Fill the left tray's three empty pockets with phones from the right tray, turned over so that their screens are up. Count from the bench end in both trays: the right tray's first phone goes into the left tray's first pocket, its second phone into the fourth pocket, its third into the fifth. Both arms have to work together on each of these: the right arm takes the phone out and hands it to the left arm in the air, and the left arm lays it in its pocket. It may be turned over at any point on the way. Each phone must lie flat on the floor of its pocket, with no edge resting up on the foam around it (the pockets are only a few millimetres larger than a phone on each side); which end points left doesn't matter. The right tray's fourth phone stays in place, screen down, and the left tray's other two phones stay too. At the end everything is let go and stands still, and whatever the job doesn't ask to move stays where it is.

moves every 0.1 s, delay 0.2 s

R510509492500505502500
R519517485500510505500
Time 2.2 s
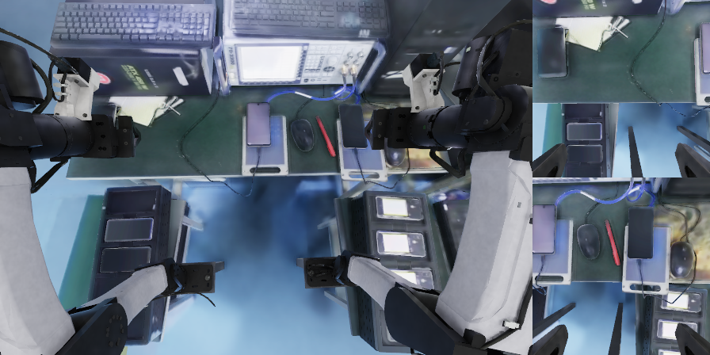C572 R562604311495589546600502506092 L425604305498589546600503499092

R525522478500514507500
R524517478504514507500
R522515480506513507500
R521516482506512508500
R521517483505511508500
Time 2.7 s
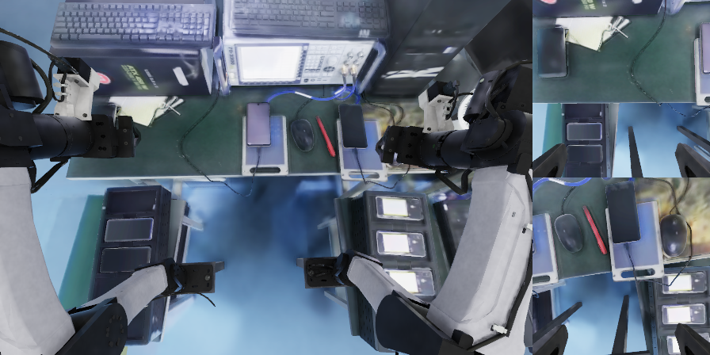C572 R572614303498591542599508488092 L425604305498589546600503499092

R521518485505510508500
R520519485505510507500
R519520485506510506500
R520520486506510506500
R520519487506510506500
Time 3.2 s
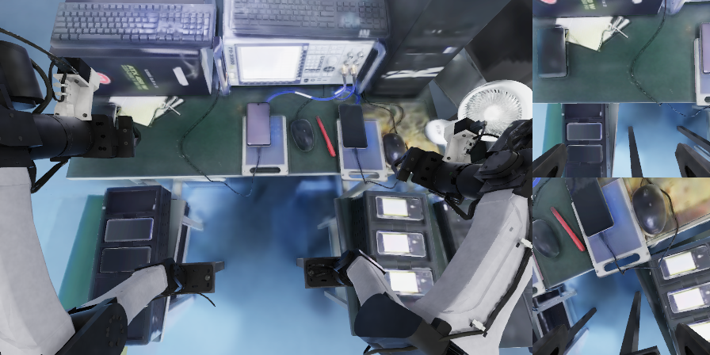C572 R583625294498591541592518465092 L425604305498589546600503499092

R521520489506510506500
R521523489505510506500
R522525490505510506500
R523528491504511507483
R524530493504511507483
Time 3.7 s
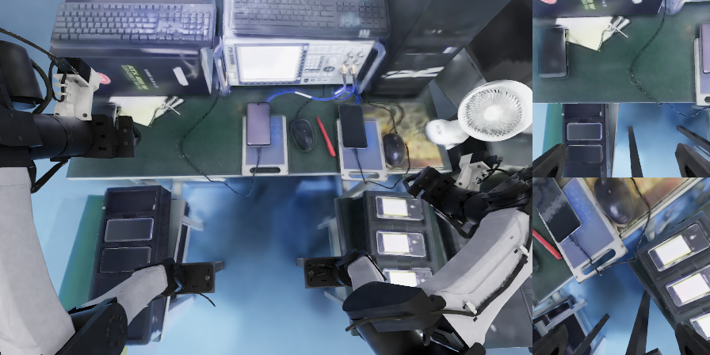C572 R593635285499590543581526448092 L425604305498589546600503499092

R523530493504511507490
R523531495504512507484
R524531496504513507484
R523532497504514507491
R523533499504515507484
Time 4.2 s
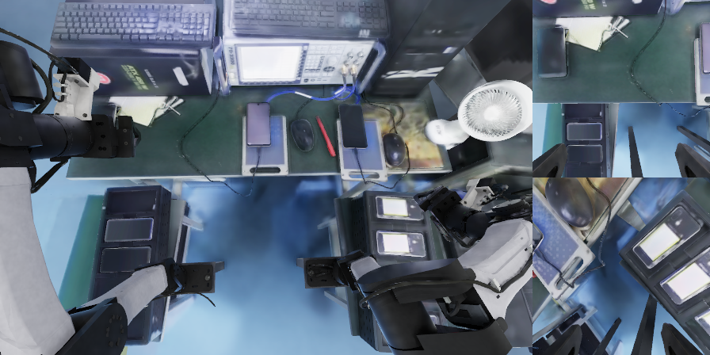C572 R603649280499590543568533434065 L425604305498589546600503499092

R522535500504516507484
R522535502504516507491
R521537504503517508484
R521537507503518508484
R520538508503518507491
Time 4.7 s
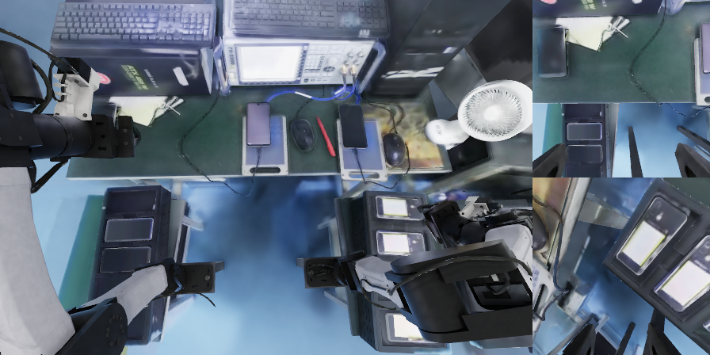C572 R612664277499590543551537422042 L425604305498589546600503499092

R518539510503518507484
R517539512503519507485
R516539514503519507492
R514539517502519507484
R511539520502518508484
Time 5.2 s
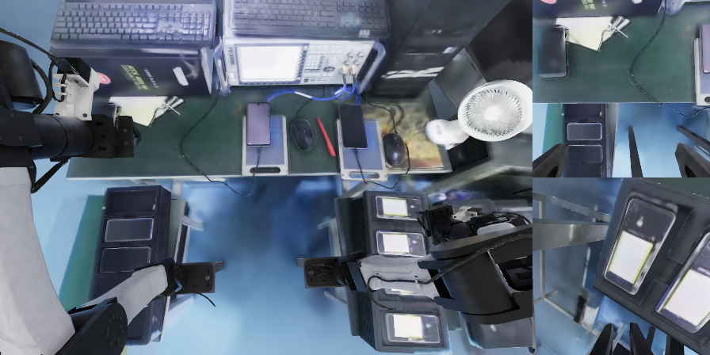C572 R618681279499590543529541414016 L425604305498589546600503499092

R509537521502517507500
R507527515501513505500
R507521514501511503500
R505518513501508502500
R503519513500507503500
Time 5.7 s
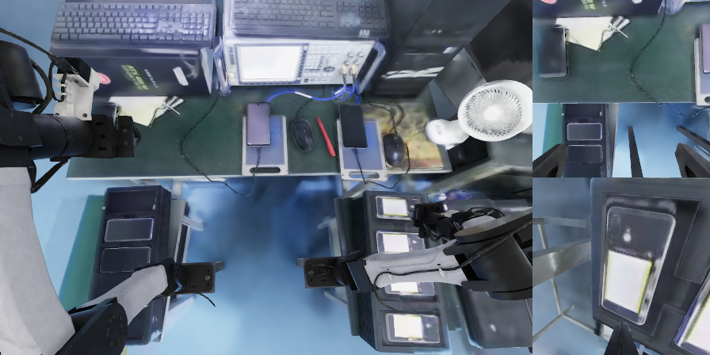C572 R622695284500590544509544410000 L425604305498589546600503499092

R502518511500505503500
R503514509500505502500
R504511508500504501500
R504509508499503501500
R503510508499503501500
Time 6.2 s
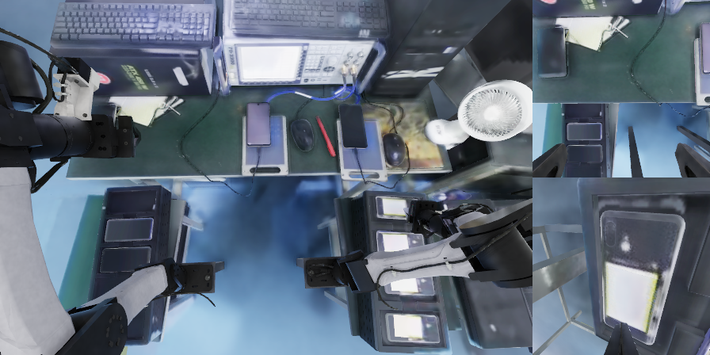C572 R622701287501590545501545410000 L425604305498589546600503499092

R503510508499502501500
R504509507499502501500
R504506506
R504504505
R503502504
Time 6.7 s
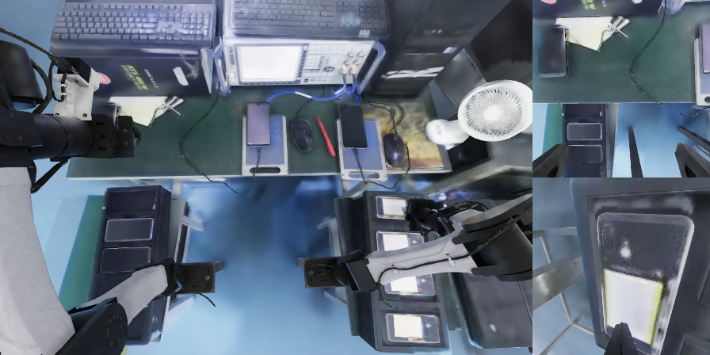C572 R622704289501590544499544410000 L425604305498589546600503499092

R502503503
R501503502
R501503502
R500502502
hold
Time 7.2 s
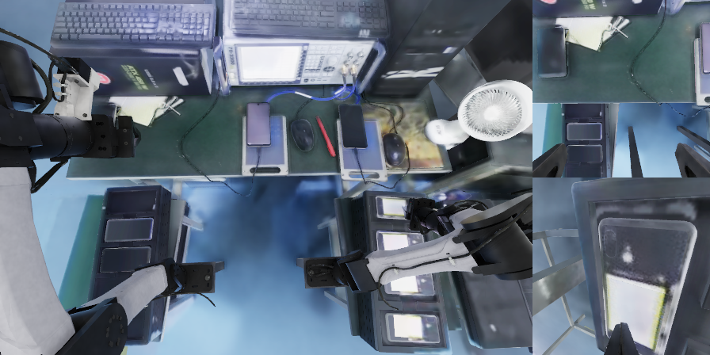C572 R623705290502590544498544410000 L425604305498589546600503499092

hold
R498501499
R498501499
R498501499
hold
R502504510
R506507519
R506507521
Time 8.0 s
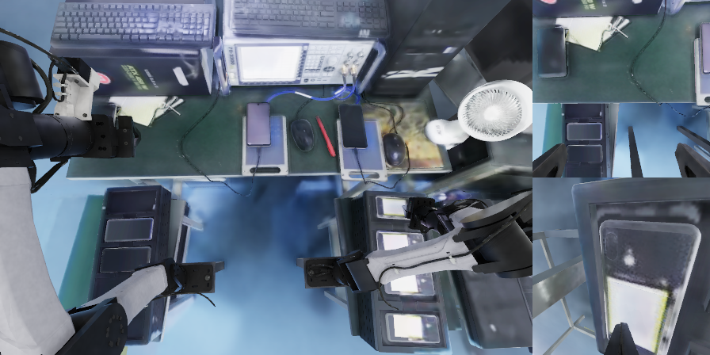C572 R624705291502590544498544410000 L425604305498589546600503499092

R505508518
R505508513
R506509512
R506508512
R506506511
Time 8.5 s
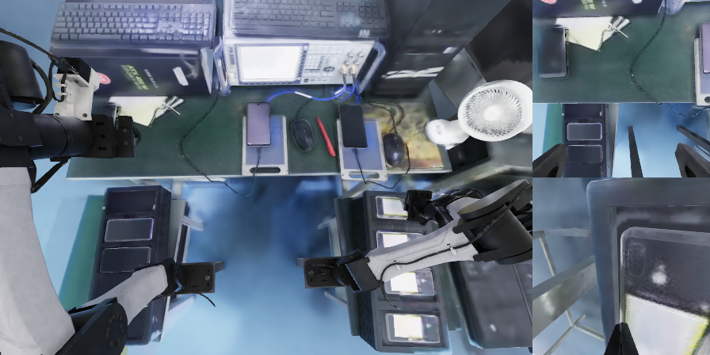C572 R625709298499590543498543410000 L425604305498589546600503499092

R506503508
R506503506
R506505505
R506507505
R505507505
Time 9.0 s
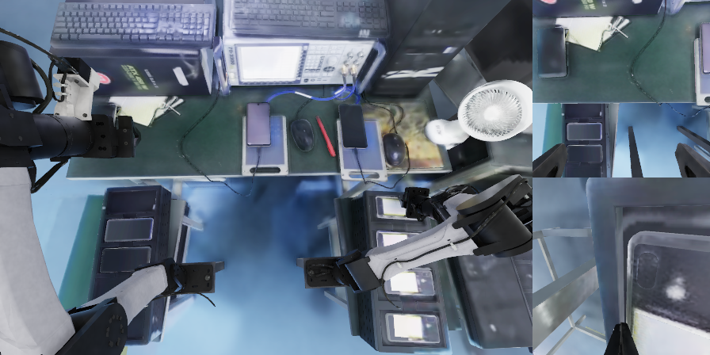C572 R625711300499590543497543410000 L425604305498589546600503499092

R505504505
R505504505
R505504504
R504504504
R504504504
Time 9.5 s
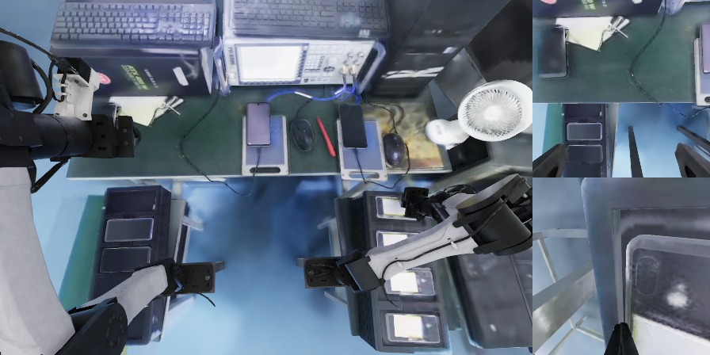C572 R625713301499590543496543410000 L425604305498589546600503499092

R504504504
R504504504
R504504504
R504504504
R504504504
R504504504
R504504504
R504504504
R503502499
R501501494
R501501493
R500501490
R498501489
R498501486
R497501483
R496501481
R497501480
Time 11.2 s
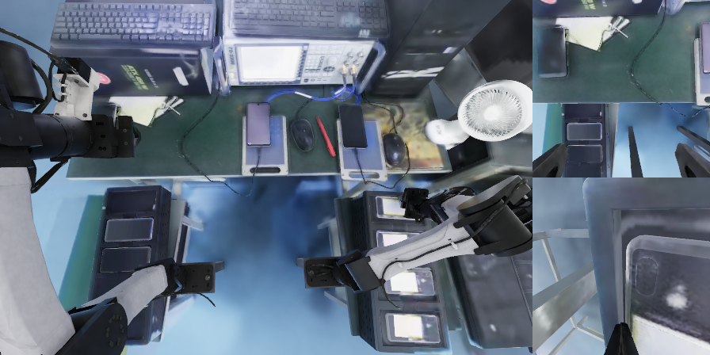C572 R625713301500589546497546411000 L425604305498589546600503499092

R497501480497500500500
R497501480496500500500
R497501481496501500500
R496501482495501500500
R496501482495501500500
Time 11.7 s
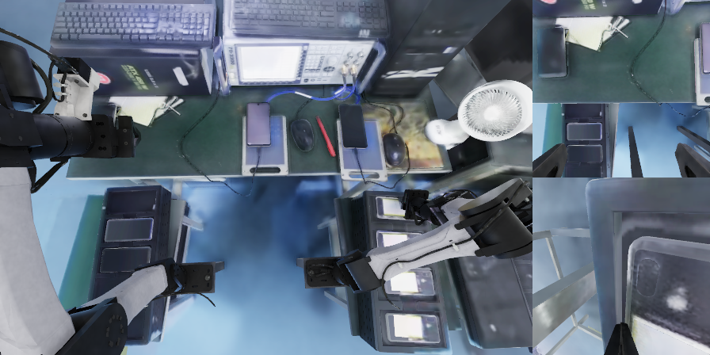C572 R626712300500588548499548412000 L425604305498589546600503499092

R496501482495501500500
R496502484496501500500
R496502488496500501500
R496502492496500501500
R496503495497500501500
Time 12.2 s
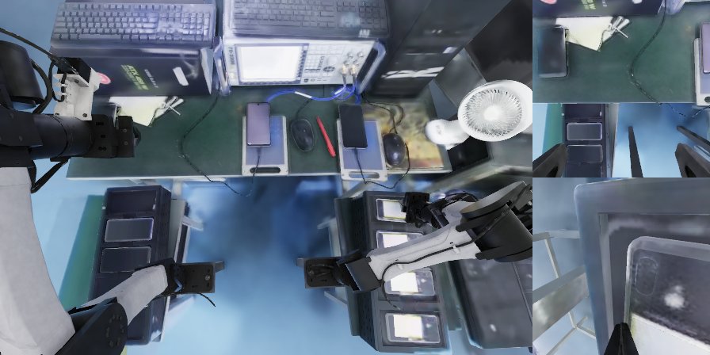C572 R626712297501588547499547412000 L425604305498589546600503499092

R496503495497500502500
R496503496498500502500
R496503496
R496502497
R496502497
R496502497
R496502498
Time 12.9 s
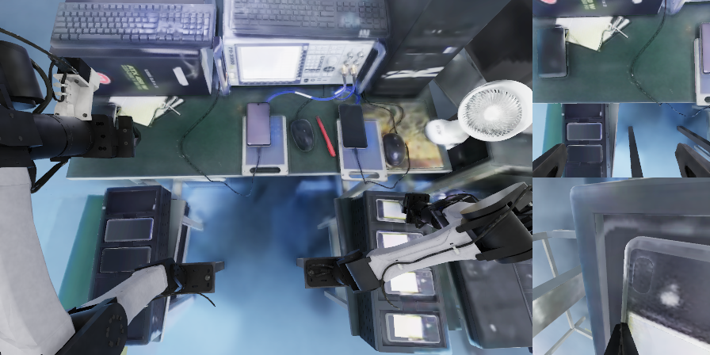C572 R626712296501589546499546411000 L425604305498589546600503499092

R497502498
R497502499
R497502499
R497502499
R497502499
R497502499
R497502499
R497502499
R497502499
R497502499
R497496500
R497490501
R497489498495501499500
R498488498492502496500
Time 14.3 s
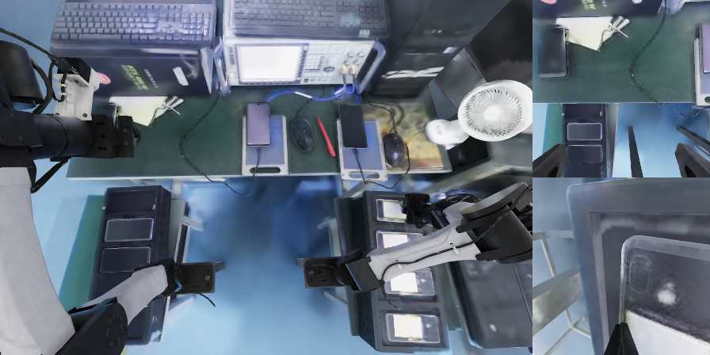C572 R625712296501590545499545410000 L425604305498589546600503499092

R499488500491502492516
R502487503491503490516
R504486507492503488532
R506486507492503488520
R507484507492504487530
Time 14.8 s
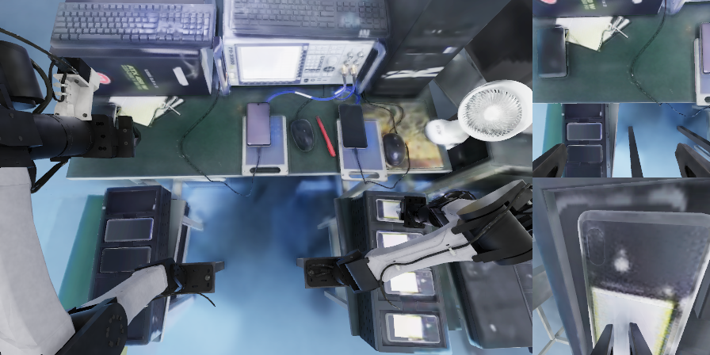C572 R621711289503596527498527404019 L425604305498589546600503499092

R509482508493504487520
R511485511495504486530
R514488516498503485520
R519489522502503485511
R520490526504503485520
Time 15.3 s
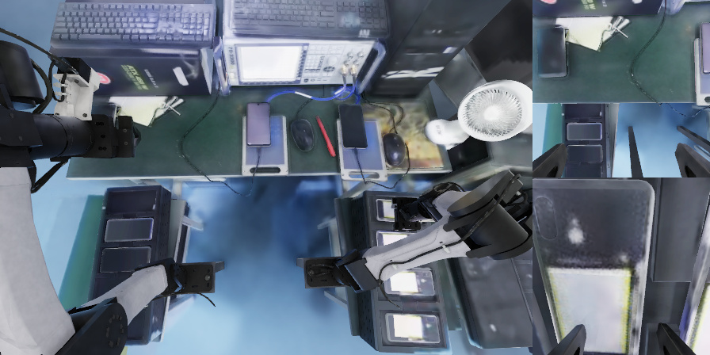C572 R617711282509600502497503400067 L425604305498589546600503499092

R520493528505503486520
R518496529505502486511
R517497530507502488500
R517498530509501490500
R517499530511501491500
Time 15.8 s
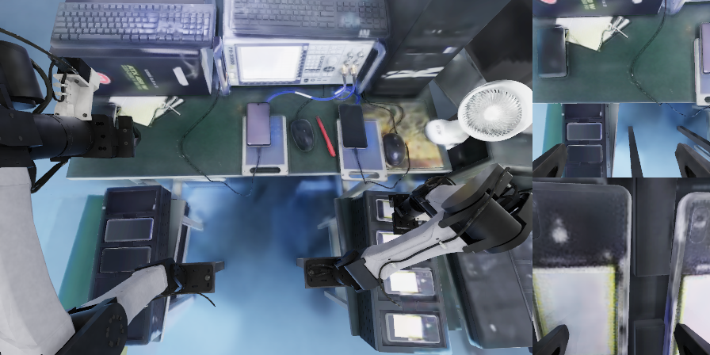C572 R617711280516598490496491401090 L425604305498589546600503499092

R518499530512501492500
R517499530512501492500
R517499530512501492500
R517499530512501492500
R517499530512501492500
R517499530512501492500
R517499530512501492500
R517499530512501492500
R517499530512501492500
R517499530512501492500
R517499530512501493500
R500500500500500500500
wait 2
R500500503
R500492503
R500484503
R502482508504500498500
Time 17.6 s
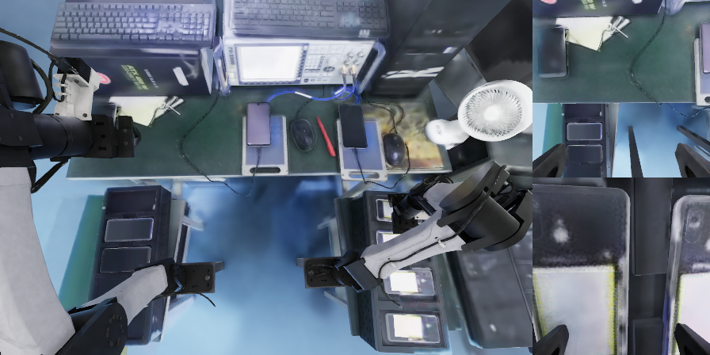C572 R617710279518598488495489401091 L425604305498589546600503499092

R509480520511499494500
R520486534517499490500
R527490542520500488500
R530494546521500487500
R530496548521500487500
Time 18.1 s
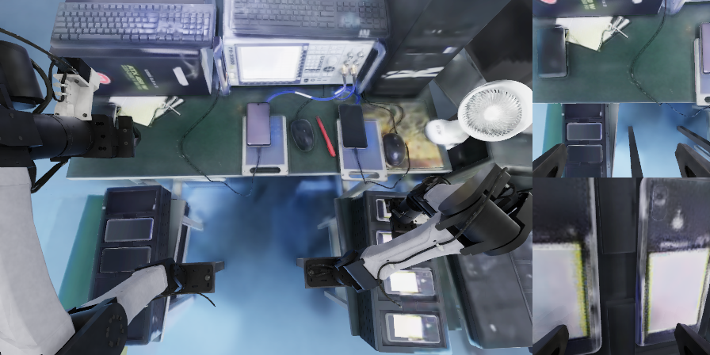C572 R612708274514597481496481402091 L425604305498589546600503499092

R527496545520499489500
R525498543519500490500
R523501542518500491500
R523503542517500492500
R523505542517500493500
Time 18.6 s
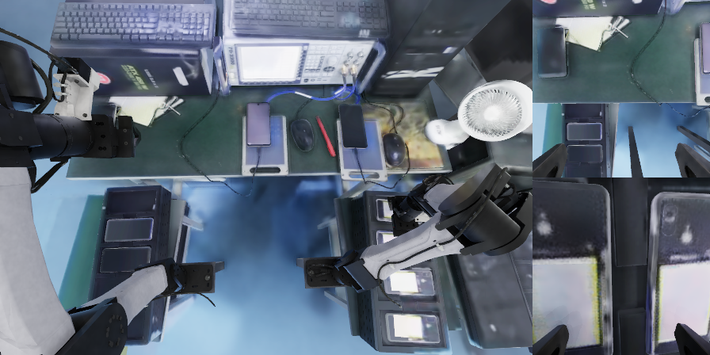C572 R615708277518597484495485401091 L425604305498589546600503499092

R524503544517500492500
R525500545518500491500
R524500544518500491500
R524500544518500491500
R524500544518500491500
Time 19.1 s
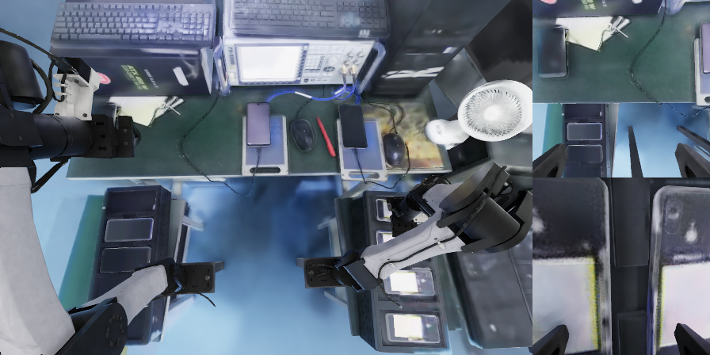C572 R615710276517597483495484401091 L425604305498589546600503499092

R524500544518500491500
R524500544518500491500
R524500544518500491500
R524500544518500491500
R524500544518500491500
R524500544518500491500
R524500544518500491500
R524500544518500491500
R524500544518500491500
R500500500500500500500
hold
R501500502
R501500504
R501485504
R501470504
R502472506
R510477517508500496500
R514487522510500494500
R515492524511500494500
R517492526512500493500
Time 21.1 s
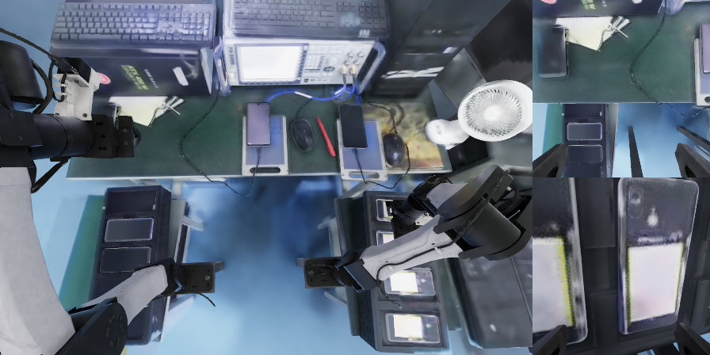C572 R611704271512596474497474403091 L425604305498589546600503499092

R518493528513500493500
R517493527512500493500
R516495526512500494500
R514497522510500494500
R512499517508500495500
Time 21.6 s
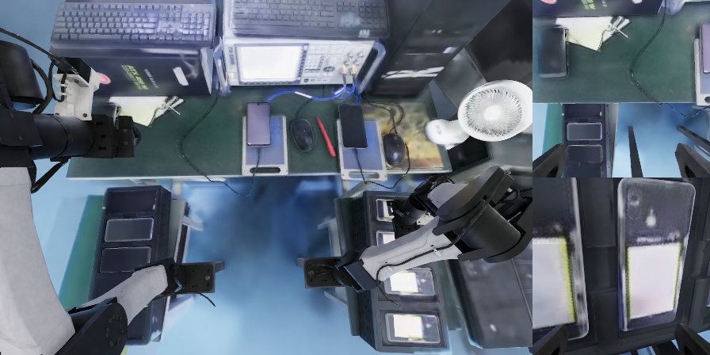C572 R611703272513596476496476403091 L425604305498589546600503499092

R509499512505500497500
R506499507503500498500
R503500503
R500501500
R499501498
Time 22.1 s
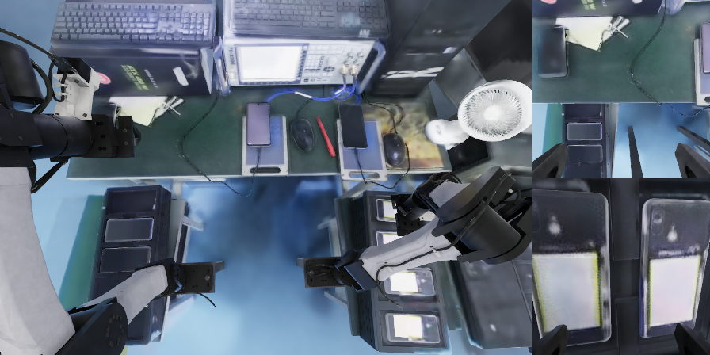C572 R615702277517597484495485401091 L425604305498589546600503499092

R498501498
R498501498
R498501498
R498501498
R498501498
R498501498
R498501498
R498501498
R504501508503500498500
R508502516507500496500
R512502522509500495500
R512505523510500495500
R511507522509500496500
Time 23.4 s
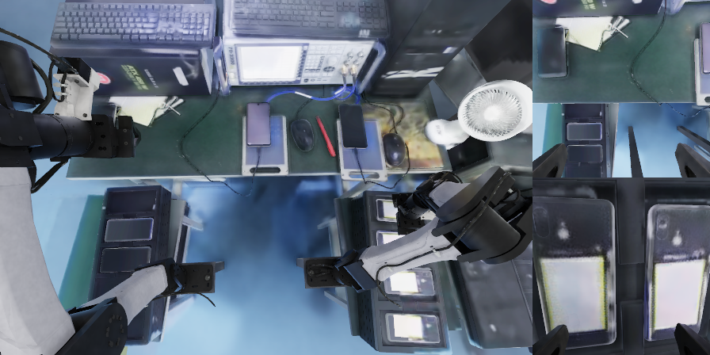C572 R616702278519597486495487401091 L425604305498589546600503499092

R509509519507500497500
R508511517506500498500
R506512515505500499500
R505511512504501500500
R503511509503501500500
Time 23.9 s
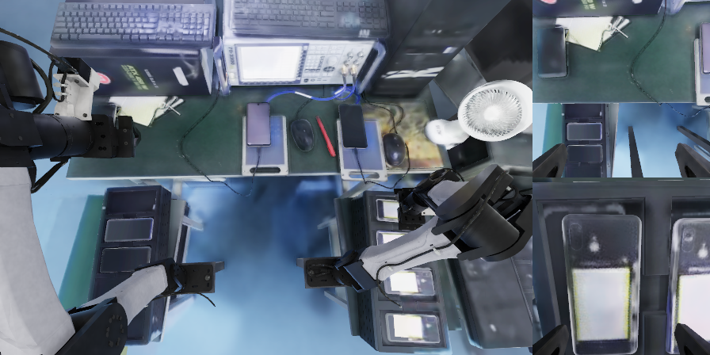C572 R619703284524597494495495400091 L425604305498589546600503499092

R503513508
R501515506
R501513505
R501510506
R501507506
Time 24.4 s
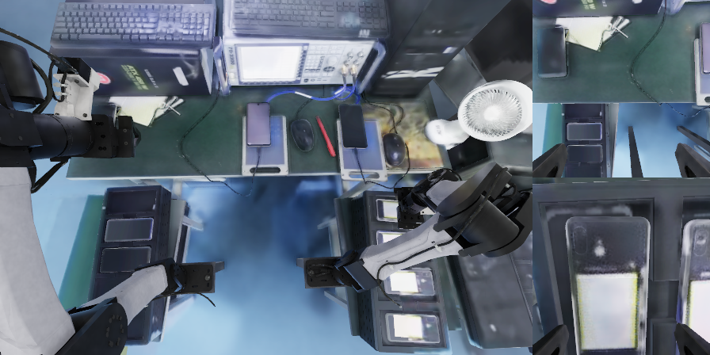C572 R620705285524597495494496400091 L425604305498589546600503499092

R501507505
R500507505
R500507505
R500506504
R500504503
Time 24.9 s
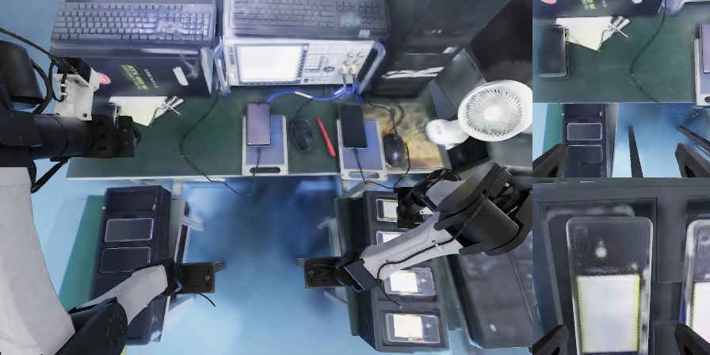C572 R620706285524597496494497400091 L425604305498589546600503499092

R501502502
hold
hold
hold
hold
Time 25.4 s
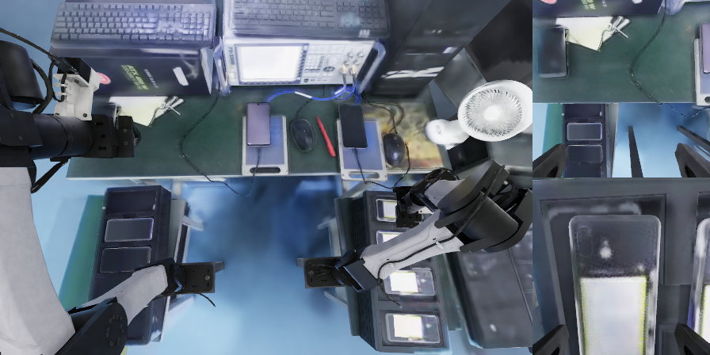C572 R620708286524597497494498400091 L425604305498589546600503499092

hold
R500503499
R500506500
R500508500
R501508501
R502507502
R502504502
R502501502
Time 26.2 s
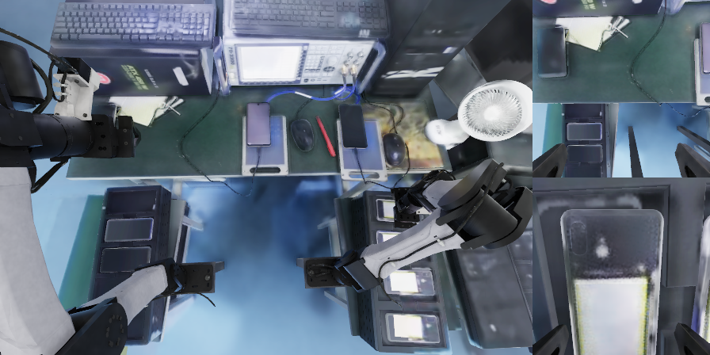C572 R620710286523597496494497400091 L425604305498589546600503499092

R502500501
hold
hold
hold
hold
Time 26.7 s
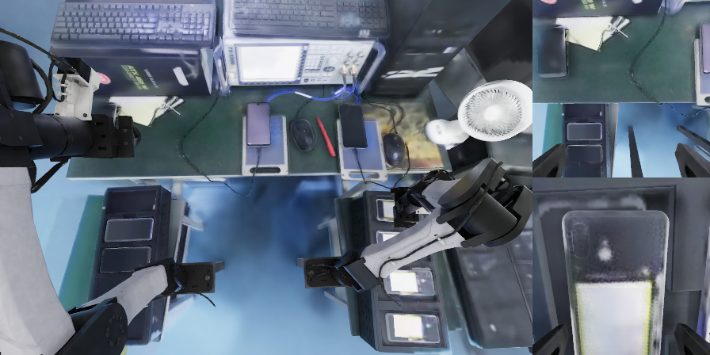C572 R620711287524597497494498400091 L425604305498589546600503499092

R501502501501499499500
R502504501
R501507500
R498509499
R498507498
R498504498
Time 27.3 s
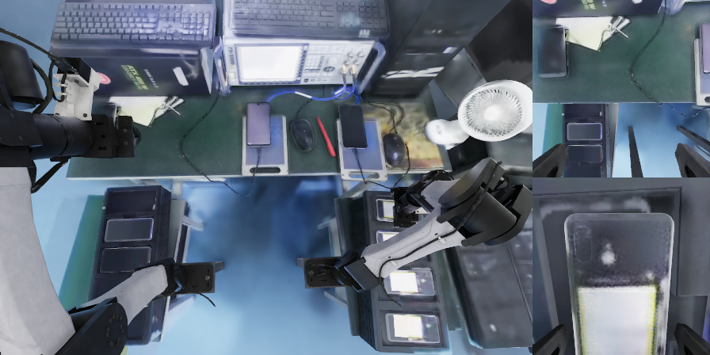C572 R621712287525597497494499400091 L425604305498589546600503499092

R498502498
R497501497
R497501497
R496501497
R496501497
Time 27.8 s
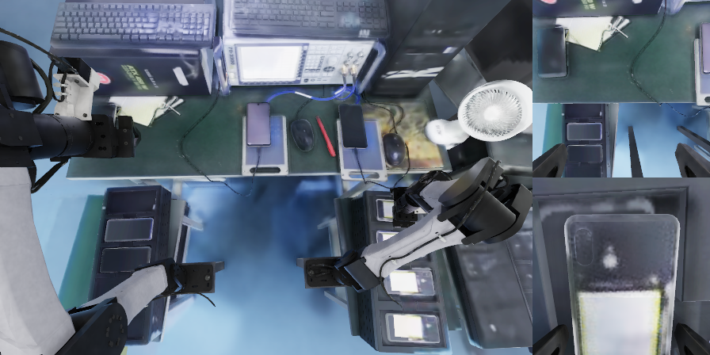C572 R622713288526597498494500400091 L425604305498589546600503499092

R497501497
R498501498
hold
hold
R499500499501500500476
R499500499501500500476
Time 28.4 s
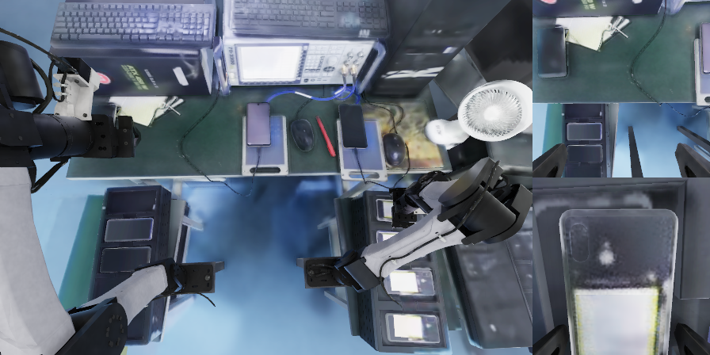C572 R621714287525597498495499400091 L425604305498589546600503499092

R500500499500500500487
R500500499500500500488
R500500499500500500488
R500500499500500500488
R500485499 L508506501500500494500
R500470499 L517512501500500488500
R497457494503498502490 L523517502500499484500
R496447491507496502490 L526514503502498482500
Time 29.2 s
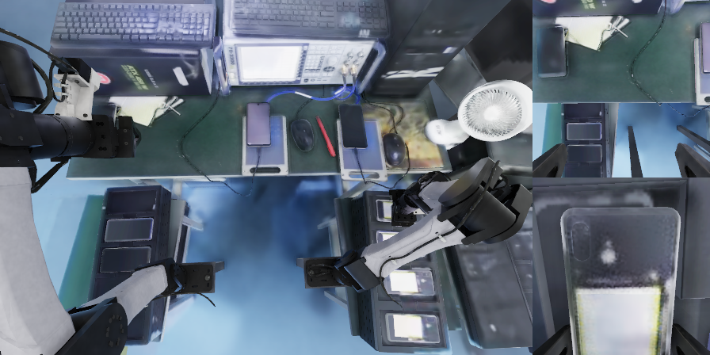C572 R620714287524597498495500400080 L426605305499589545600502499092

R495448488508496503490 L525506504505498483500
R492451489510494504490 L526502503507497484500
R488452493512492506490 L526502503508496484500
R486452495513491506490 L526503504507496484500
R482452500514490507490 L526503505508495483500
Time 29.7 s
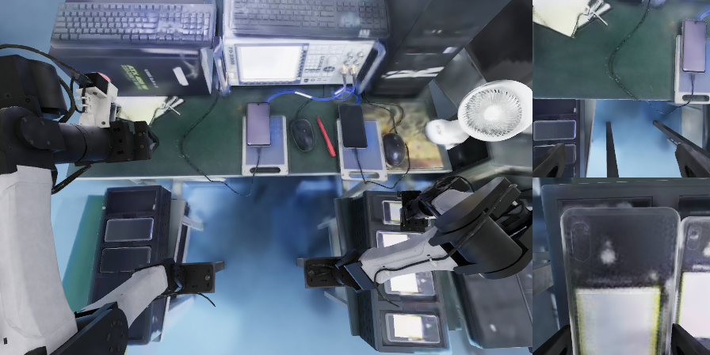C572 R618698283521597508499508400080 L432613305513590542599484503092

R476454503515489507490 L526504506508495483500
R472458505515488508490 L525503506508495484500
R467459506516488509490 L525501506509495484500
R464460508516488509490 L525500507510494484500
R465463509516489508490 L524500507510495485500
